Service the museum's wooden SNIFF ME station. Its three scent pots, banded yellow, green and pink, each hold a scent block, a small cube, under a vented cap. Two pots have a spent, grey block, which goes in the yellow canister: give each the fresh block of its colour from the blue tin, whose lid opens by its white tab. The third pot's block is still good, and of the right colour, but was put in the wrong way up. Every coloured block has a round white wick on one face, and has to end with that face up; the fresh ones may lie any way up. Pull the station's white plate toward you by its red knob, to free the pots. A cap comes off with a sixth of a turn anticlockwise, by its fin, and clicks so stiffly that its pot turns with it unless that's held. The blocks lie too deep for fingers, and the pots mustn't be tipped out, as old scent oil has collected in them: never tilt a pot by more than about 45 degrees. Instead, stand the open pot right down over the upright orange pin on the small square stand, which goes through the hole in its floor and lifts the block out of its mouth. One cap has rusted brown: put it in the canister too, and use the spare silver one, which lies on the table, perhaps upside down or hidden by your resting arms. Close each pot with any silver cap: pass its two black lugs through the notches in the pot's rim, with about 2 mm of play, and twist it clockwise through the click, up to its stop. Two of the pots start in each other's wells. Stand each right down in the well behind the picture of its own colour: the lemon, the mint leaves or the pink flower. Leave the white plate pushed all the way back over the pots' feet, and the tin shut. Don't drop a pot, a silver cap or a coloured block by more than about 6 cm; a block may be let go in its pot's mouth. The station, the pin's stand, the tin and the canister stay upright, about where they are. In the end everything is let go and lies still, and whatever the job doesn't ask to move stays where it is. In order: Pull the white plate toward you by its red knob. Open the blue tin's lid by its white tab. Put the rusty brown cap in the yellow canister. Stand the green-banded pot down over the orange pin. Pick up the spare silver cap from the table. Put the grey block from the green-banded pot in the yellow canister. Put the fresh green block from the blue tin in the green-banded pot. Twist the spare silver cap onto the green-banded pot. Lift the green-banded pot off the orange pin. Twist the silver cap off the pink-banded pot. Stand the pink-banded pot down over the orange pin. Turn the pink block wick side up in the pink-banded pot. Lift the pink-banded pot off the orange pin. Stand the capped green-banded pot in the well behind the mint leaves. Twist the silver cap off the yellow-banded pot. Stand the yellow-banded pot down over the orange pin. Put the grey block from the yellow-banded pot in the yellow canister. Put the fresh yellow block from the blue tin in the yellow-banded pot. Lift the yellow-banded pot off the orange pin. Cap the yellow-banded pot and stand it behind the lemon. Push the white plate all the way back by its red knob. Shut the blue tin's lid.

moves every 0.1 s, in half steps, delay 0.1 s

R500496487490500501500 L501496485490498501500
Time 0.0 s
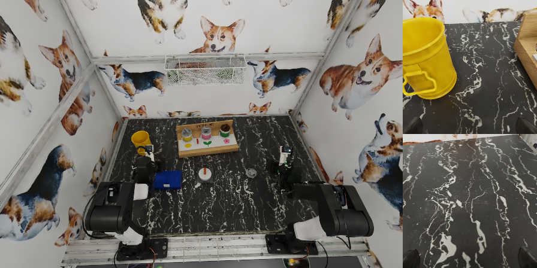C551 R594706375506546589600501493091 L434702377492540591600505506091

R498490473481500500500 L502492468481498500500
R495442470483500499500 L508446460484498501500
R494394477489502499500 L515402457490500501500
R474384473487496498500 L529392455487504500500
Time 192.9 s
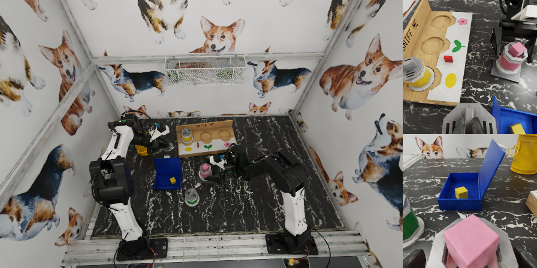C551 R499707357403521493493499600080 L458677376578559520524501403008

R499494503
R497492503
R499492503
R499492503
R516490497498498501500
R533486491496494499500
R555468495497496499500
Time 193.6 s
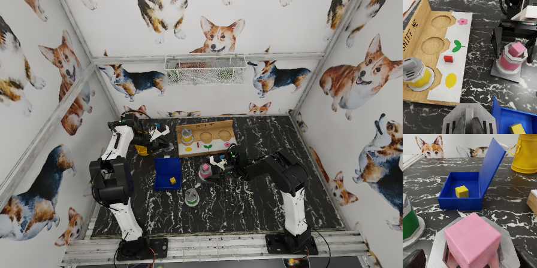C551 R500708356403522493493500600080 L458677376578559520524501403008

R568442503
R559426506508498506500
R546428504509496508500
R523454494504494505500
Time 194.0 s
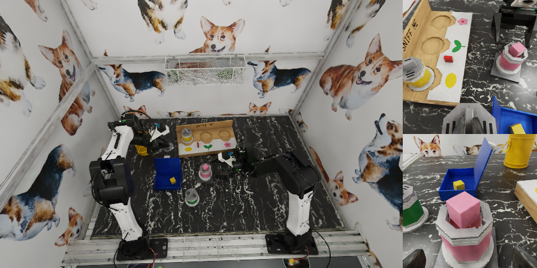C551 R510703360403523496496500600080 L458677376578559520524501403008

R508470487501492504500
R500472487501494504500
R499470490504494505500
R499468492504496505500
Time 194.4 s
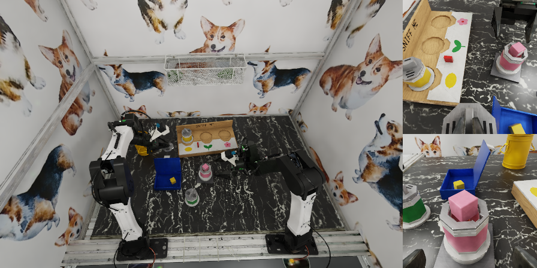C551 R513703359403524496496500600080 L458677376578559520524501403008

R498468492504496505500
R498468492504496505500
R498466494504496505500
R498466494504496505500
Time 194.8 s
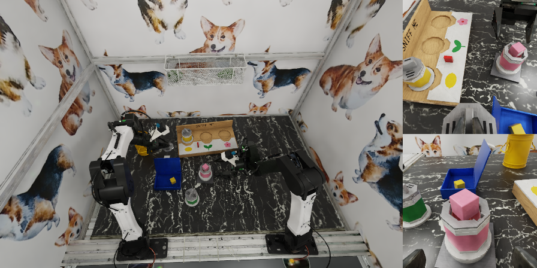C551 R513703359403524496496501600080 L458677376578559520524501403008

R498466494504496505500
R498466494504496505500
R498466494504496505500
R498468494504496505500
R497480497
R497492499
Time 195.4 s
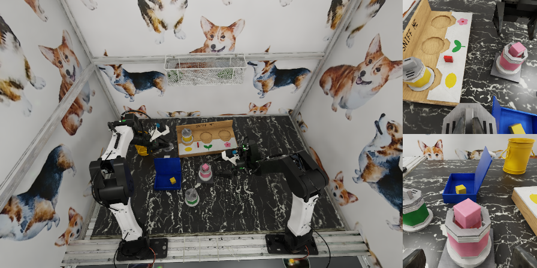C551 R513699359403522495494498600080 L458677376578559520524501403008

hold
hold
R498480513497506499500
R498460526497514497500
R493440530497530497500
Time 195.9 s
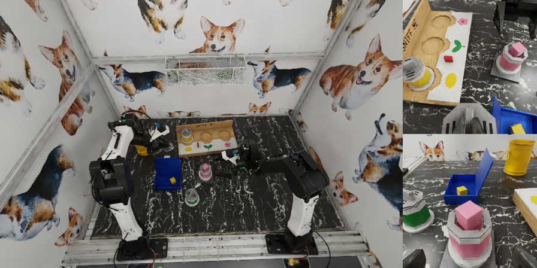C551 R513698358403522495495500600080 L458677376578559520524501403008

R486428534499546496500
R478450524496560493500
R476480516491570490500
R479500519488578489461
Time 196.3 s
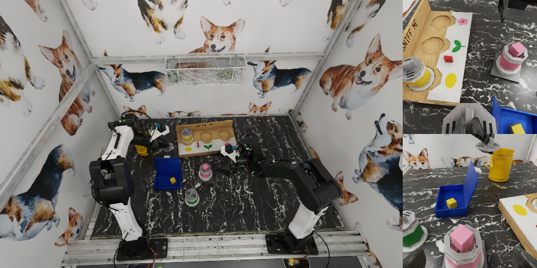C551 R509688358404525514514500599080 L458677376578559520524501403008

R487502530490582489461
R492492539495584491479
R497486541498584492500
R495482535499580496500
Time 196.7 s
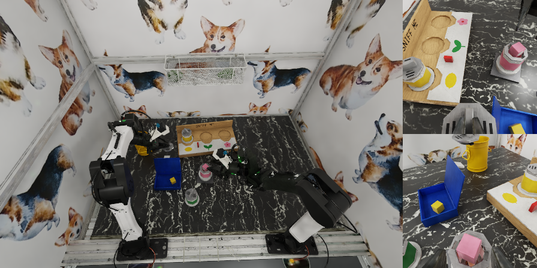C551 R505689357413533538540502591042 L458677376578559520524501403008

R493480530501576497500
R491494524502562499500
R490500522503550501500
R499510528503538503500
